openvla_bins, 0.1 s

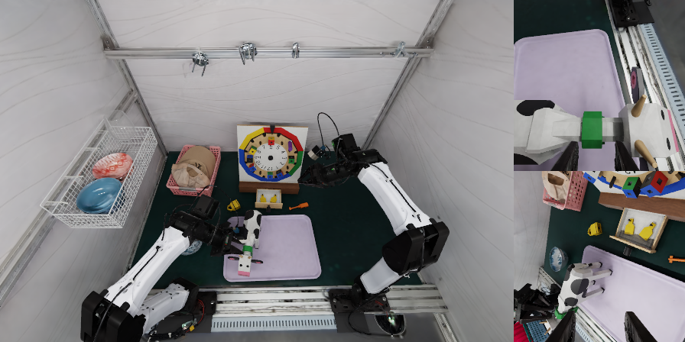R 174 40 765, -71 31 64, 71 24 67, 43. L -55 258 703, 74 50 45, -13 77 -63, 28. Camera 881, 0 -64 -77

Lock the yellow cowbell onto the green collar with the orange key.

136 135 144 146 117 110 121 124 124 126 129 128 127 78
